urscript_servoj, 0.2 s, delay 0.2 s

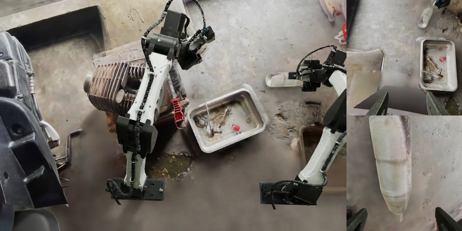R joints -21 155 114 -32 -15 -111, 533 -447 124, 36 13 -93, 93 2 36, 94. L joints -15 123 125 -64 27 41, 474 84 439, 28 -54 -79, -89 -46 -1, 51. Camera 74 142 1228, 22 2 -98, 3 -100 -1
servoj([-0.3675, 2.7020, 1.9887, -0.5585, -0.2532, -1.9371]) # right
rq_move(0) # right
servoj([-0.2633, 2.1518, 2.1774, -1.1167, 0.4628, 0.7205]) # left
rq_move(117) # left

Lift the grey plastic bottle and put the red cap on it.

servoj([-0.3764, 2.7735, 2.0746, -0.6307, -0.2939, -1.9945]) # right
servoj([-0.3571, 2.1903, 2.0775, -1.0262, 0.4182, 0.7774]) # left
rq_move(119) # left
